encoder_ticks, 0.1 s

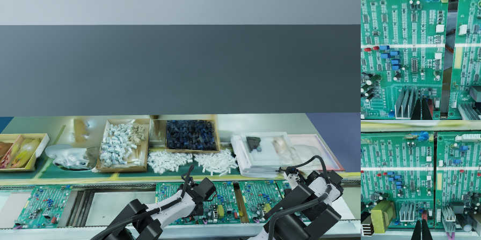R joints -59 97 65 -51 -13 -58, 200 -413 152, 27 2 -96, 0 -100 -2, 0. L joints -47 83 40 -39 -11 -46, 190 2 112, 25 1 -97, 0 -100 -1, 0. Camera -92 49 947, 69 -2 -72, -3 -100 1
1380,3154,2786,1468,1897,1393,0,1509,2987,2507,1607,1926,1524,0

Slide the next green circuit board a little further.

1368,3169,2779,1480,1911,1380,0,1513,2986,2500,1609,1926,1523,0
